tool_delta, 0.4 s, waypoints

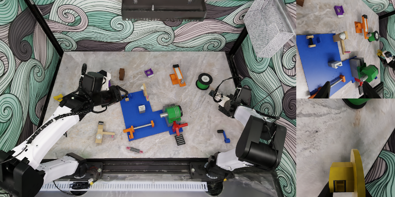R 425 837 429, 16 80 57, 55 -56 62, 34. L -112 678 386, 57 66 49, 75 -66 1, 51. Camera 890, 1 88 48, 100 -1 0

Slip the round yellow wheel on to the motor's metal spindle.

R551517485495519515466 L517542530477503489501
